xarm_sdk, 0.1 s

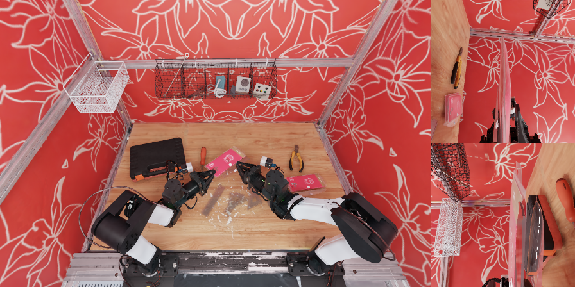R 325 -36 177, 77 63 -11, -8 -8 -99, 19. L 300 74 163, 64 -77 1, 5 6 100, 9. Camera -133 58 875, 64 0 -77, 0 -100 -1
right.set_servo_cartesian([325.3, -36.2, 176.8, -96.3, -0.7, -50.4])
right.set_gripper_position(170)
left.set_servo_cartesian([299.6, 73.9, 162.7, 89.1, 4.7, 39.6])
left.set_gripper_position(79)

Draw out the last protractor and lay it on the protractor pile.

right.set_gripper_position(121)
left.set_servo_cartesian([299.8, 74.2, 162.3, 89.3, 4.6, 39.6])
left.set_gripper_position(49)
